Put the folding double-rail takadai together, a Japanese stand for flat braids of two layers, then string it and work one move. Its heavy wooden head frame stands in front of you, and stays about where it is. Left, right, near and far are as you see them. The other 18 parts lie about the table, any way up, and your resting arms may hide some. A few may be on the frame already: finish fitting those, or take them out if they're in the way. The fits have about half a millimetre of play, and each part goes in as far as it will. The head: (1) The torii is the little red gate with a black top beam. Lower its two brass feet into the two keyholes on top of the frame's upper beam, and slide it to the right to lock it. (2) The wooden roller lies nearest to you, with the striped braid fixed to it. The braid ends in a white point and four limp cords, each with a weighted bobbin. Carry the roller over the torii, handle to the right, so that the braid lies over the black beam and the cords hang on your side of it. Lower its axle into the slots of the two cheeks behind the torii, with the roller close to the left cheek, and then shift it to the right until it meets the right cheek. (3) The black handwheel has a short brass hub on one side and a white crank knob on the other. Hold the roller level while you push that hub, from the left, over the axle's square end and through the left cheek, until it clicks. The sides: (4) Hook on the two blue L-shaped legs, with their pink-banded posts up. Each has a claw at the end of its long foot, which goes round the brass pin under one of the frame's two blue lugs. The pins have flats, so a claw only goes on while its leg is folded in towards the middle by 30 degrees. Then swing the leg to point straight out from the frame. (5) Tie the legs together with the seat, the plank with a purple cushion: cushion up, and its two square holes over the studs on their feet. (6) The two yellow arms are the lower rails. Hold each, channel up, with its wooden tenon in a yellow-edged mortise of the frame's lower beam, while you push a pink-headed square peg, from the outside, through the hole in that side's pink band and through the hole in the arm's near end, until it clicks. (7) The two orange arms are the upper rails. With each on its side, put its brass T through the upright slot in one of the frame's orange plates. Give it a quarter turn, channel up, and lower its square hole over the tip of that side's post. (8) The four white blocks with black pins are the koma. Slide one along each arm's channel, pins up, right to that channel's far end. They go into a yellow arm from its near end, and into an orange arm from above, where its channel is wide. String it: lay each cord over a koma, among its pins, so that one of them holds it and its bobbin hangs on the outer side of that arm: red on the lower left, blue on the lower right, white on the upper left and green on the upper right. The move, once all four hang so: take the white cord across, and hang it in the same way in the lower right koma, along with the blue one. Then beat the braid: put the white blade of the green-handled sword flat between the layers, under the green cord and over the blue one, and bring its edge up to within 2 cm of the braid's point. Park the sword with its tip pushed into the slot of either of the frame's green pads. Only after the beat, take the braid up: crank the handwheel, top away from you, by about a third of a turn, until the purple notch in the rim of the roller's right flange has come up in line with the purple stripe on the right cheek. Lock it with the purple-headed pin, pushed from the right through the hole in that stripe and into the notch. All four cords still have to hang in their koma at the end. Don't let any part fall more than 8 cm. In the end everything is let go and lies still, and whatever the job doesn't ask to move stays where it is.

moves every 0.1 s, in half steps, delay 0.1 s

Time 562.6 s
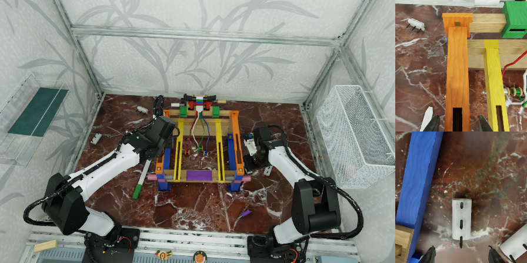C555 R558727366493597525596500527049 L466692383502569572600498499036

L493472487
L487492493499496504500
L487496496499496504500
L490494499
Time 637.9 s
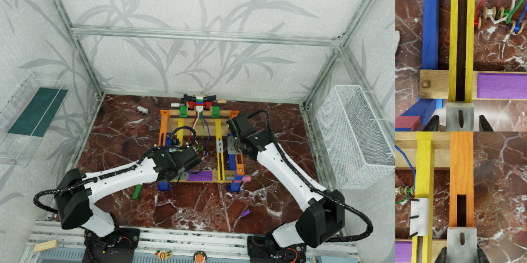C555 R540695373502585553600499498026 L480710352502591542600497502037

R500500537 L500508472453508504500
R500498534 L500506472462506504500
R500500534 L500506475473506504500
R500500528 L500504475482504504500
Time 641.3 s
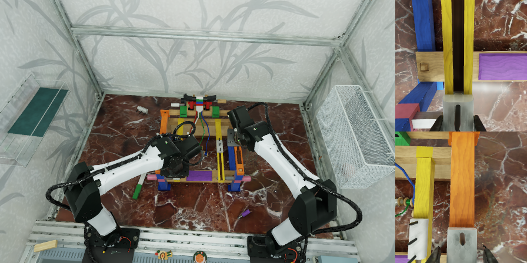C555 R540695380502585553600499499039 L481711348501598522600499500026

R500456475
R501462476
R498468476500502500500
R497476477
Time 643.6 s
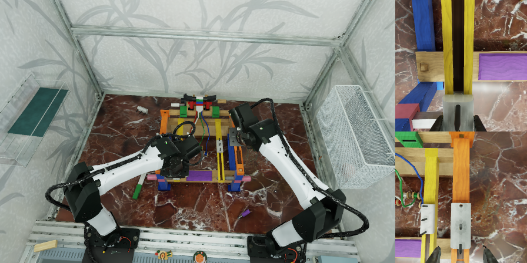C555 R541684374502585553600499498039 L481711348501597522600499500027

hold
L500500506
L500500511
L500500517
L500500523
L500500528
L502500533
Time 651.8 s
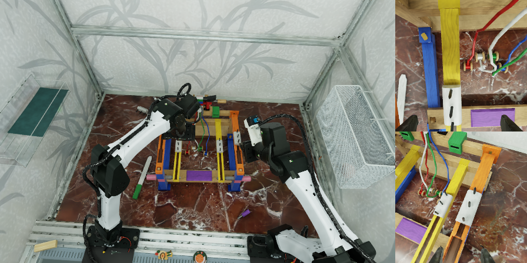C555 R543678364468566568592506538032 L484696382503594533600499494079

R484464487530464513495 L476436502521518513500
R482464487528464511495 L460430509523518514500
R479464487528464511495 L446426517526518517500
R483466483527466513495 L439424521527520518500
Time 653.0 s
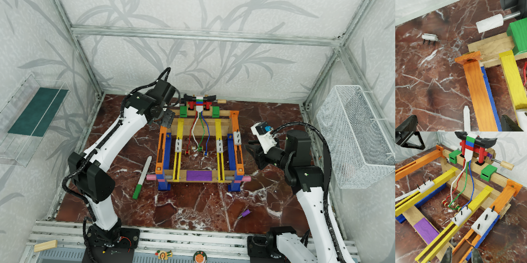C555 R543671358440545566575503566017 L457682398489582557593529477079

R490480487517482506500 L455474528518520501500
R489480489514484506500 L458488528517524497500
R490482490514486506500 L451498533517526494500
R493484490514488506500 L463492528516522493500
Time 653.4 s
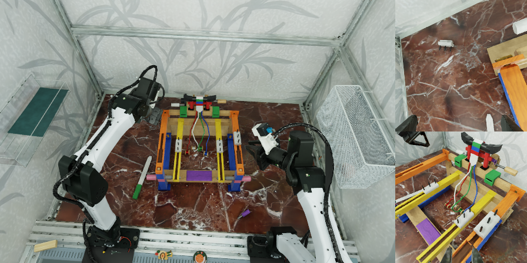C555 R542670357437542565572502569017 L445683403489579561590533473079

R493484490511490506500 L478496531520524486500
R493484490511490506500 L483506534521526482500
R493484493510490504500 L478518537523528477500
R494486494510490504500 L483504534521524479500
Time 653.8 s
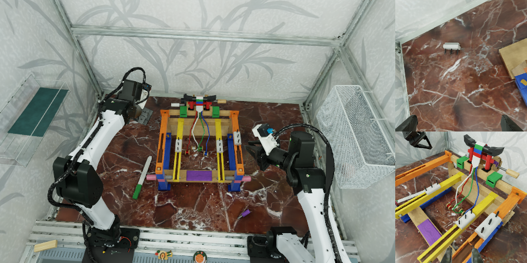C555 R542670357435541564571502570017 L436690408495577563590531469079

R494486494510492504500 L497506537523524474500
R494486494510492504500 L509510540524526470500
R494488494510492504500 L506532542522528466500
R494488494510492504500 L506524534518522473500
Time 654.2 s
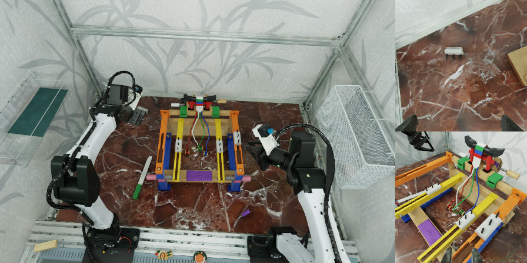C555 R542670357435541564570501571017 L430696413506574567591524466079

R494488494508494503500 L510532541518522473500
R494488494508494503500 L517538542518524470500
R494490494508494503500 L513552547518524467500
R494488494508494503500 L510540535515520473500
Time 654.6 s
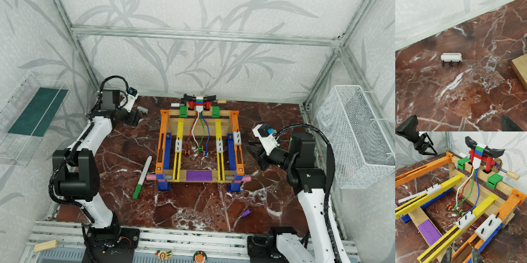C555 R542670357435540564570501571017 L426705419517570570591515463079

R494490494508494503500 L513534538517520474500
R496490496508494503500 L519528544520520474500
R496490496508494503500 L514538551521520473500
R496490496508494503500 L514530534515516479500
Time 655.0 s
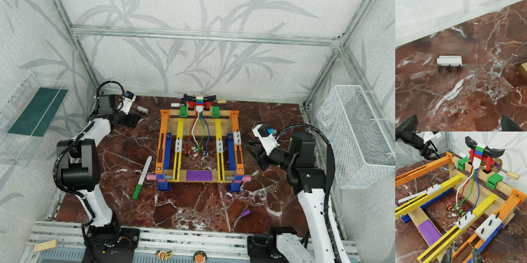C555 R542670357435540564570501571017 L424715426525566571591508460079

R494488494508494503500 L511530534515516479500
R494488494507494504500 L513522541517518480500
R494490494507494504500 L511518540517516480500
R494488494507494504500 L509516542515514484500
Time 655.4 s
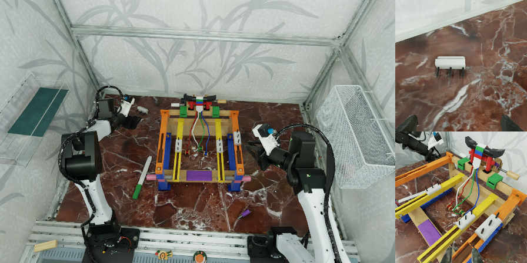C555 R542670357435540564570501571017 L422724430531563571591503458079

R494488494507494504500 L511498542518514484500
R494488494508494503500 L513484547521514487500
R494488494508494503500 L514478534520514489500
R494490494507494504500 L514482525516512490500
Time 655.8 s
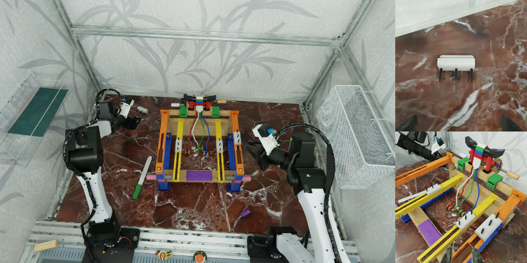C555 R542670357435540564570501571017 L420731436534560572590501456079

R494490494507494504500 L516482521514512489500
R494488494507494504500 L516482524513512490500
R494490494507494504500 L514484523513512490500
R494490494507494504500 L514482517511510491500
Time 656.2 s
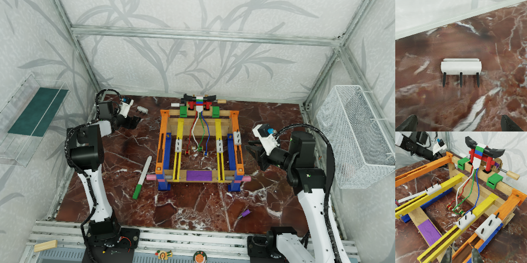C555 R542670357435540564570501571017 L419733438536559573590500456079

R494488494508494503500 L516482515511510491500
R494490494508494503500 L516482515511512491500
R494490494507494504500 L516480515511512491500
R494488494507494504500 L516478513511510491500
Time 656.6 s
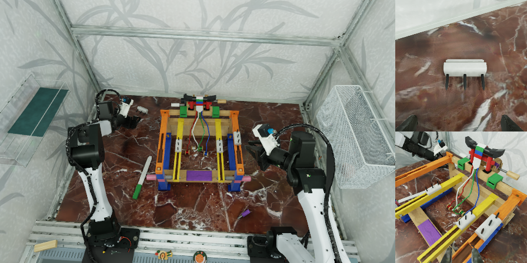C555 R542670357435540564570501571017 L418735440536558573589500455079

R494488494507494504500 L517478508511510491500
R494488494507494504500 L520476508511510491500
R494490494508494503500 L518476507510510493500
R494490494508494503500 L520476506508510491500
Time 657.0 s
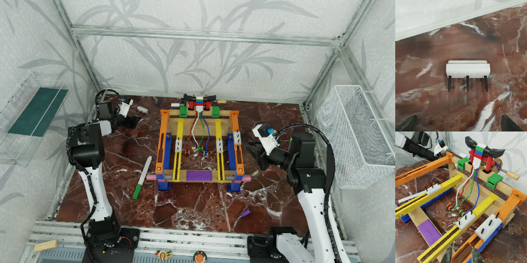C555 R542670357434540564570501571017 L418735441537557573589500455079

R494490494507494504500 L520474506508510491500
R496492496506494503500 L520474506508510491500
R496492496506496503500 L518476504508510491500
R497494497506496503500 L518476504507510493500
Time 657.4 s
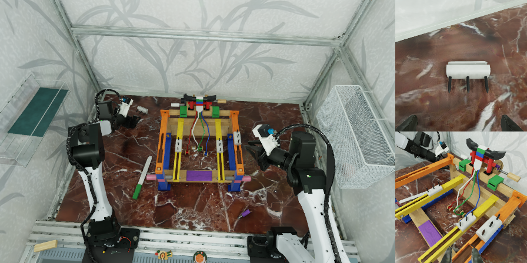C555 R542669357434539564570501572017 L418735441537557574589500455079

R497494497506496503500 L517478503508508494500
R497494497506496503500 L514480503507508496500
R497494497506496503500 L514484503506508494500
R496494496506496503500 L514484500506506494500
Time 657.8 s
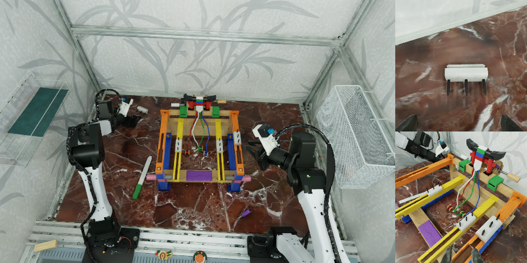C555 R542669357434539564569501572017 L419734441538556574589500454079

R496494496504496501500 L513484501506506494500
R497494497 L513484501506506494500
R497494497 L513486501506506494500
R497494497 L514486500504506496500
R497494497 L514486500504506496500
R497494497 L513486499504506496500
R497494497 L513486501504506496500
R499494499 L514486500504506496500
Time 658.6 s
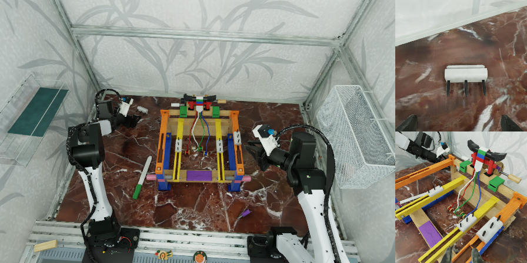C555 R542669356433538563569500573017 L419734441538555574589500454079

R499496499 L514486500504506496500
L514486500504506496500
L513486501504506496500
L511486500504506496500
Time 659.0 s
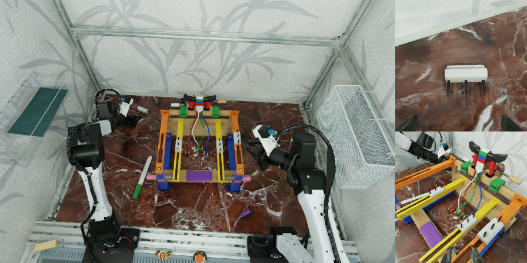C555 R542669356432538563568500573017 L419734441539555574589500454079

L511486500504506496500
L511486500504506496500
L511486500504506496500
L510488501504504496500
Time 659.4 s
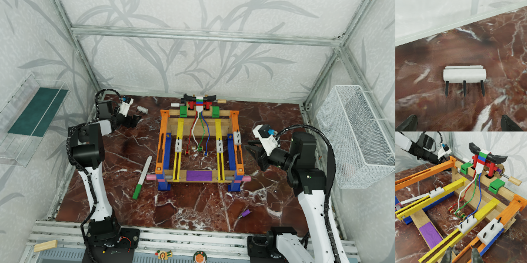C555 R542668356432537563568500573017 L419733441539555574588500453079

L508488500504504496500
L508488500504504496500
L511488506496502501500
L516488510487502504500
L518490513480500509500
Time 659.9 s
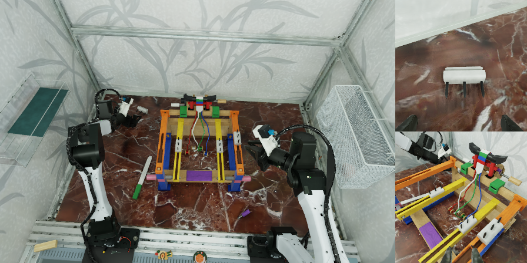C555 R542668356432537563568500573017 L419732443539555574588500453079

L520502508475498511500
L523520494473500510500
L520530489469498509500
L514532489468496510500
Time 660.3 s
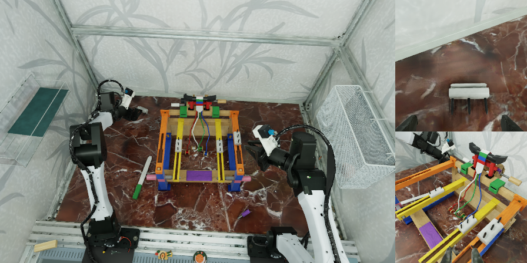C555 R542668356432537563568500573017 L421728446536561571589501454079

L511524489472498509500
L510518487479498507500
L510518482484500504500
L508518483489502503500
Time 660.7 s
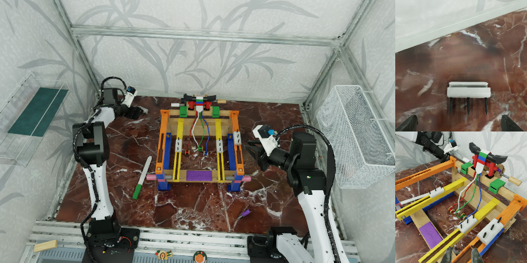C555 R542668356432537563568500573017 L421730447532569565590500456079

L508514486492502500500
L510510490493502501500
L510508490494502500500
L510508490
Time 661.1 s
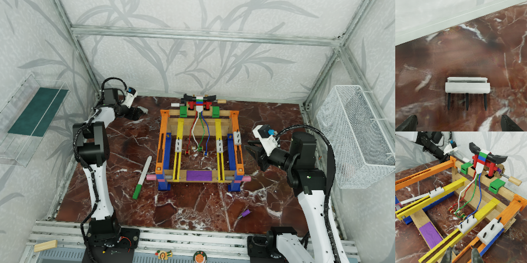C555 R542668356432537563568500573017 L421731446532570564590499456079

L510506493
L511506491
L510506493
L510506493
L510506493
L510506493
L510506493
L510506493
L508502494
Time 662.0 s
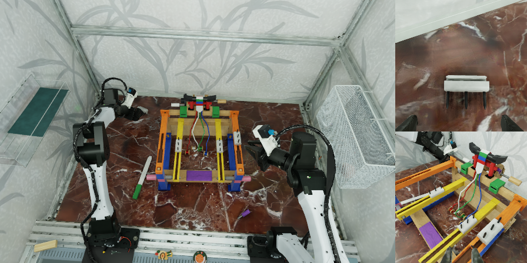C555 R542668356432537563568500573017 L422732445532571563590499456079

L506502497
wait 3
L507510507
L513520516499502501500
L517528523
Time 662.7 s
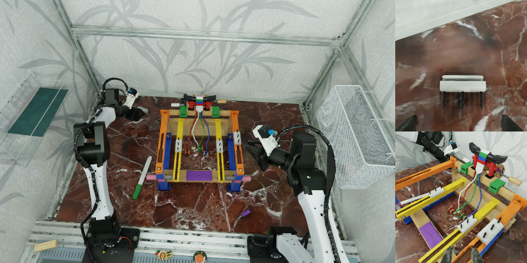C555 R542668356432537563568500573017 L423733446532571562589499455079

L517528523
L511520514
L506512511
L501506513
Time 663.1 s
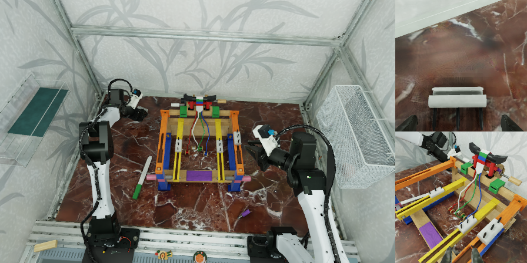C555 R542668356432537563568500573017 L426738449533572561589499454079

L503506514
L504510516
L507512513
L506512514
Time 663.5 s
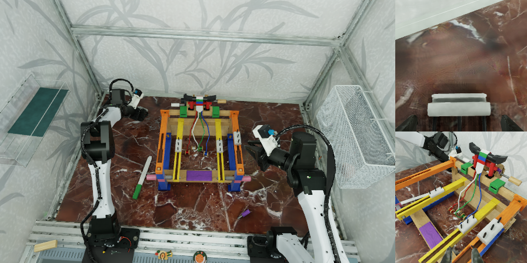C555 R542668356432537563568500573017 L426739451532572561589499454079

L503506508
L500502506
L499498504
L499496504
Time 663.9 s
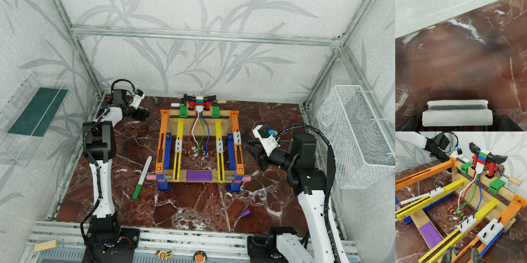C555 R542668356432537563568500573017 L427740452532572561588500453079

L499498504
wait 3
L500498503499498499494
L500498503499498499494
L499498501500498500488
L500500497499498499488
L500502497499498499488
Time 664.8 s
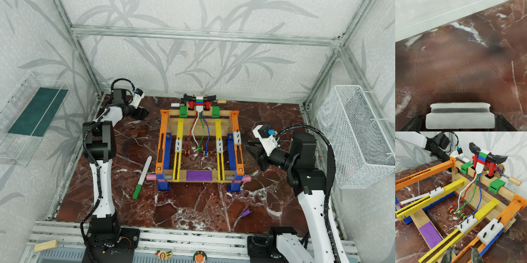C555 R542668356432537563568500573017 L427740452532572561589500454065

L500502497499500499488
L500502497499500499488
L500502497500500500488
L500502497499500499494
